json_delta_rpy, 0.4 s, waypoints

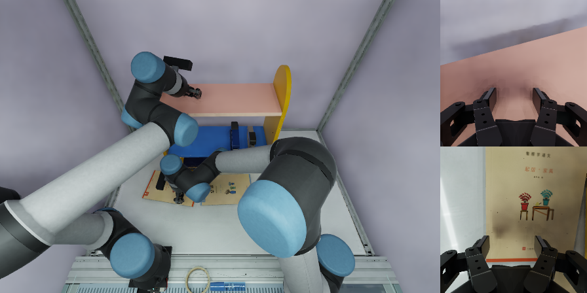R 292 210 50, 11 1 -99, 99 -13 11, 62. L 518 153 438, 64 -23 -74, -34 -94 0, 50. Camera -133 32 898, 64 1 -77, 0 -100 -1

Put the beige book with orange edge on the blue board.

{"right": {"position": {"x": -2.9, "y": 2.5, "z": -2.8}}, "left": {"position": {"x": 1.1, "y": -0.1, "z": -6.9}, "rotation": {"roll": 0.4, "pitch": 0.7, "yaw": 0.0}}}
